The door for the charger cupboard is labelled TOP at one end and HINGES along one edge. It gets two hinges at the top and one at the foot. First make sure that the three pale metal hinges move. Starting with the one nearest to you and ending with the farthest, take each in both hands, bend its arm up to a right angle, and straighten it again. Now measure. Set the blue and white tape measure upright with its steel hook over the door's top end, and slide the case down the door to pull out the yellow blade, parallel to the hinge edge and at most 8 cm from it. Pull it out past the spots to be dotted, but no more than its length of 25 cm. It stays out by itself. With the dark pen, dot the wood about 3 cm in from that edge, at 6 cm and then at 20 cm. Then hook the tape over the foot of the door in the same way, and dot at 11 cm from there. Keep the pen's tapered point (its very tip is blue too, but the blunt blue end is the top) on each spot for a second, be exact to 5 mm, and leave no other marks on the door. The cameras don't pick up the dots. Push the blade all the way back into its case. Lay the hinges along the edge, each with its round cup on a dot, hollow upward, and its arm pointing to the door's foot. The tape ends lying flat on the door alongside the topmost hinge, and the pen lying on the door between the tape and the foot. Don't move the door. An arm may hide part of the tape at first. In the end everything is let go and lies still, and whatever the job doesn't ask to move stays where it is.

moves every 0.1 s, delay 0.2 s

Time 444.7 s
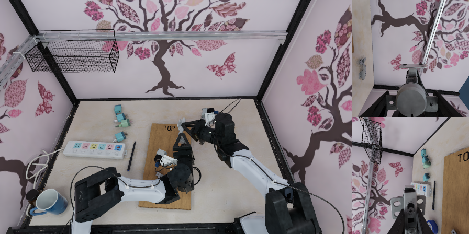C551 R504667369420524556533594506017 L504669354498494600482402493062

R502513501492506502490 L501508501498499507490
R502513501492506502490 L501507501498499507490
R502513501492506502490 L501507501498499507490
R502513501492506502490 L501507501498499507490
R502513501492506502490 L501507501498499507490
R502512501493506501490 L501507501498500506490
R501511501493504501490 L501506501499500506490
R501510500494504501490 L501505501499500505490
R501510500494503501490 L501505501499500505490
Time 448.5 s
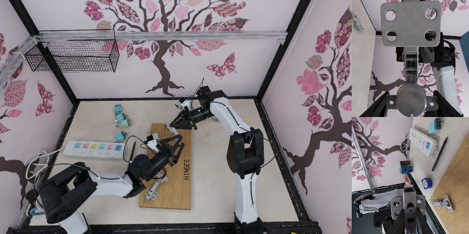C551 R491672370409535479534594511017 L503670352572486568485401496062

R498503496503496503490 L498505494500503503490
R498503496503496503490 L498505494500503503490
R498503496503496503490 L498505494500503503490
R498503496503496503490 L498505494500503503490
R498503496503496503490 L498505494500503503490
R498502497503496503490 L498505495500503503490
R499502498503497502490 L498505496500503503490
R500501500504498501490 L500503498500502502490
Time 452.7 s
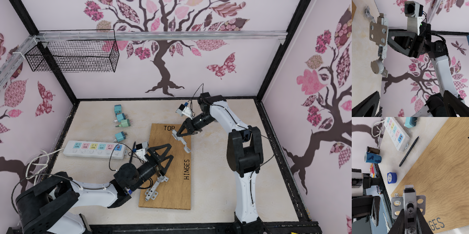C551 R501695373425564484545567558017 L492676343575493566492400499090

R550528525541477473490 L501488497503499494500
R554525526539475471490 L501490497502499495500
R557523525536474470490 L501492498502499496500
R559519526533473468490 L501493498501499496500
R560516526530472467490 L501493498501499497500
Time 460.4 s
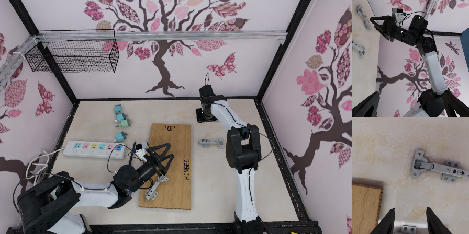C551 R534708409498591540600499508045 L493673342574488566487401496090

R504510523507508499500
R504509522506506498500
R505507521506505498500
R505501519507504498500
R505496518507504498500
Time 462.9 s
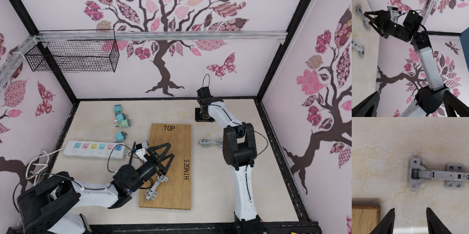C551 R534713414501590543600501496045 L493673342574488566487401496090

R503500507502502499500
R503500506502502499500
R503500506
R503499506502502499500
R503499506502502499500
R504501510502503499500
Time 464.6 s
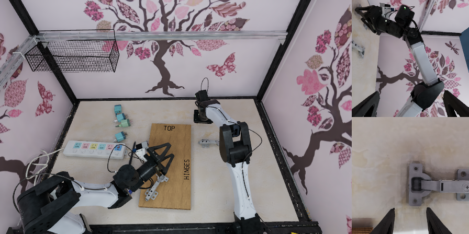C551 R533724419503590543600501492045 L493673342574488566487401496090

R505502510503502499500
R505500509503502499500
R506500509503502499500
R506500508502502499500
R506500508502502499500
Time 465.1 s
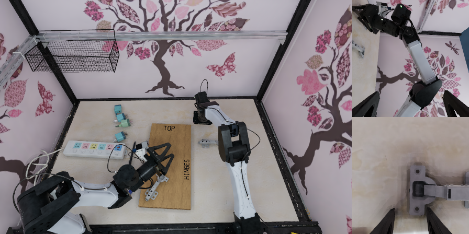C551 R533726420503590543600501492045 L493673342574488566487401496090

R506501507502502499500
R506500506502502499500
R506500506502502499500
R506500506502502499500
R506501506502502499500
R506501506502502499500
R506500506502502499500
R506500505
R505501505
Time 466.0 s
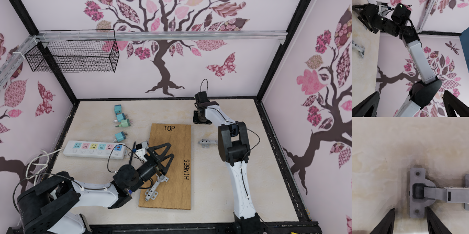C551 R533726421503590544600501492045 L493673342574488566487401496090

R505500505
R505501505
R505501504
R505501504
R505501504
R505501504
R505501504
R504501503
R503501503
R503501503
R503501503
R503501503
R503500503
R503500503501501499460
R502500502501501499460
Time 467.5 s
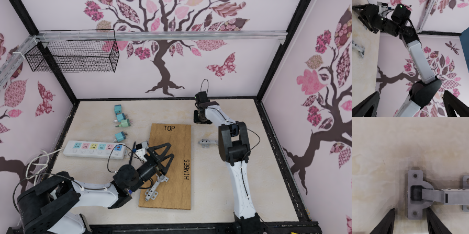C551 R534726421503589545600501491045 L493673342574488566487401496090

R501500502500501500476
R501500502500501500483
R501500502500501500483
R501500501500500500483
hold
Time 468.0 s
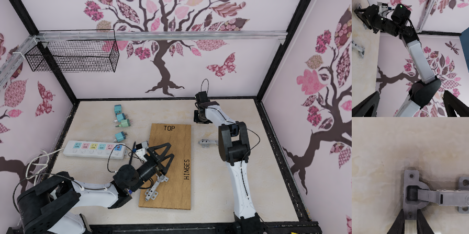C551 R534726422504589545600501490018 L493673342574488566487401496090

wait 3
R501496500 L499500501500499501500
R501490501 L498500502500500503500
R501474501 L490499509501500509500
R500457501 L482497515502500515500
R499453501 L464492517502501523500
R498457500 L451493515501503530500
R492473493 L443502501497507533500
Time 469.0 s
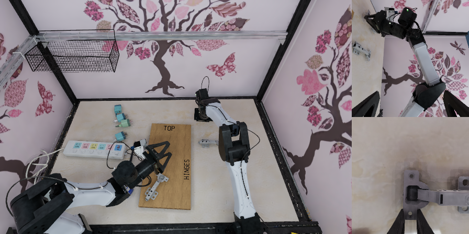C551 R535718423504589545599501490018 L488672347574495567498400495090

R485482489 L442514487492510534500
R465486483 L455527475488512530500
R448485478500499500490 L465532469486512525500
R430484470 L481530472487511517500
R424483465 L489525479489508511500
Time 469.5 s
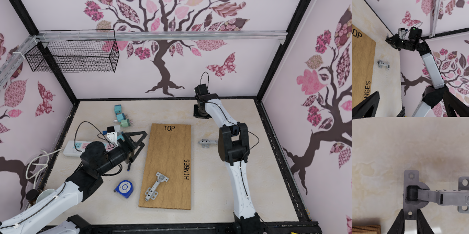C551 R529715420505590543599500489018 L465665347574517565528404494090

R428482461502500500490 L496516486493506506500
R436481459 L498508491496504504500
R442480456503503499490 L498501495
R445478454503503499490 L497497497
R448476451504503499490 L497496498
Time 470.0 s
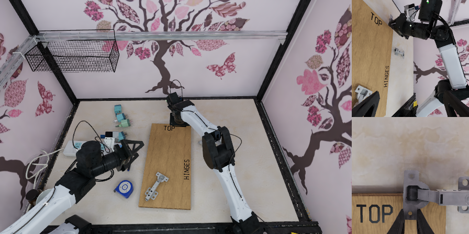C551 R497717405502591541600500495018 L462672343576531558537407501090

R450474449505503500490 L497496498
R461473456505503500490 L498496498
R471471462505503500490 L498495499
R487472478506504500490 L498495499
R498473489506504500490 L498495499
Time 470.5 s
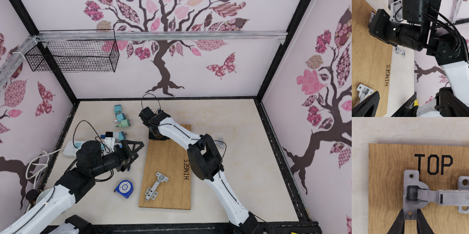C551 R476718388502591540600499498018 L462672342576531557537407501090

R505477497506504500490 L498495499
R507481499506503500490 L498495499
R505480500506502501490 L498495499
R502477501506501502490 L498496499
R500472503507501503490 L498497499
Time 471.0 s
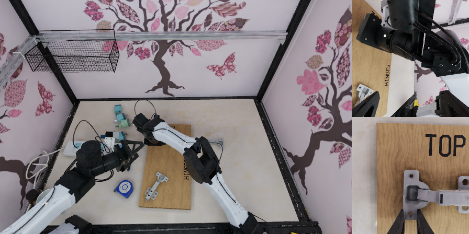C551 R474721382505592540600496496018 L462672342576531557537407501090

R501472502506501502490 L499499499
R501472502506501502490
R501472502506501502490
R501472502506501502490
R501472502506501502490
R501472502506501502490
R501472502506501502490
R501474502506501502490
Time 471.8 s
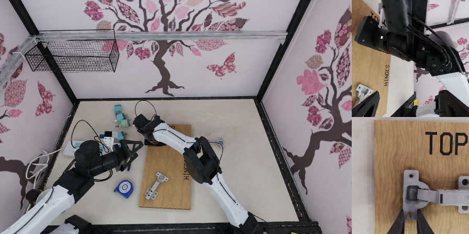C551 R474720383504591541600497496018 L462671342576531557537407500090

R501480502504501501490
R501491501
hold
hold
hold
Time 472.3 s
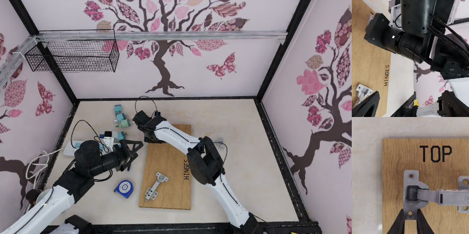C551 R474713384503589545600500494018 L462671342576530557537407500090

R500502499
hold
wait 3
R500504500
R499506501
R499510500
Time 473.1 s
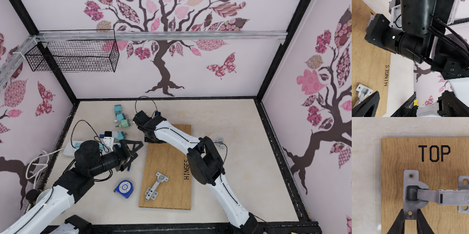C551 R475713384503589545600499494018 L462671342576530557537407500090

R500513500
R500514500
R500516500
R500517500
R500517500
R500519499
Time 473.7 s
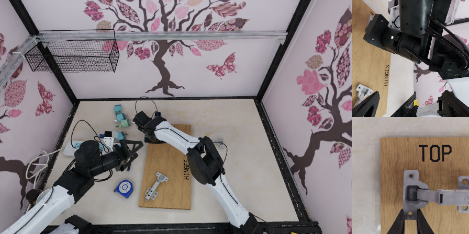C551 R474714384503589545600500494018 L462671342576530557537407500090

R500520499
R500519500
R500519500
R500521500
R501522499
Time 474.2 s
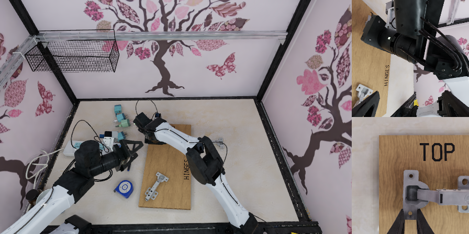C551 R474716384503589546600500494018 L462671342576530557537407500090

R501523499
R501524499
R501523499
R501525498
R501526498
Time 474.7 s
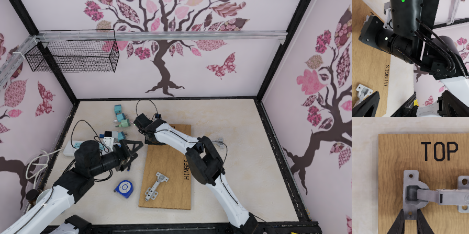C551 R474718384502589546600500494018 L462671342576530557537407500090

R501525498
R501526498
R502528498
R502527498
R502528498
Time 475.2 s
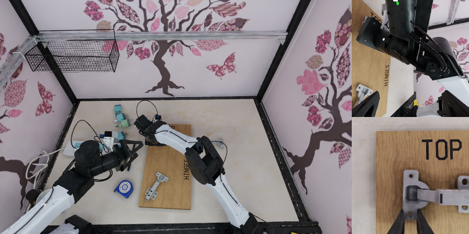C551 R474720384502588547600501494018 L462671342576530557537407500090

R501527498
R501526498
R500500500500500500490
R500500500
hold
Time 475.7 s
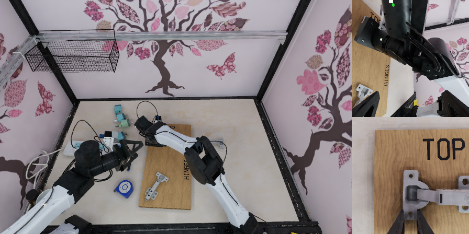C551 R474721385502588547600501494018 L462671342576530557537407500090

hold
hold
hold
R499501500500500500529
R499502500500500500529
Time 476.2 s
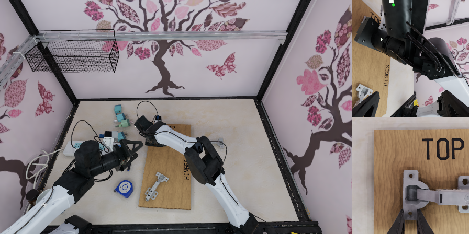C551 R474721384502588547600501494018 L462671342576530557537407500090

R500502500500500500522
R500504498
R500505498
R500505498
R500500496 L497501500
R500495493 L494502501
R500479484 L480505502
R499462474 L470508502
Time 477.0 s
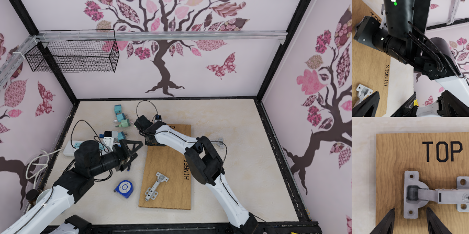C551 R474720385503588548600501493045 L461671343576530558537407500090

R498454471 L463511498
R497453473 L465511492499504501500
R502470483497497500500 L478509489499506500500
R508488491494494498500 L490508488499507500500
R516501497489485497500 L501507489498507500500
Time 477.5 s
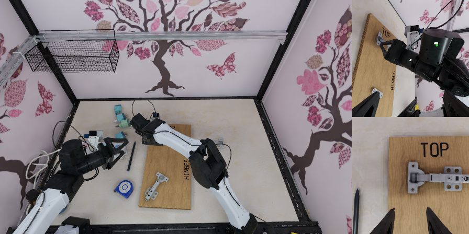C551 R472706379501587550600502494045 L445672345572529563536407501090

R520503500484476497500 L504507492498506500500
R525501505482466499500 L503506495498504500500
R526498504481459502500 L502505496
R521497501484453506500 L501506497
R516496497486449510500 L501506498
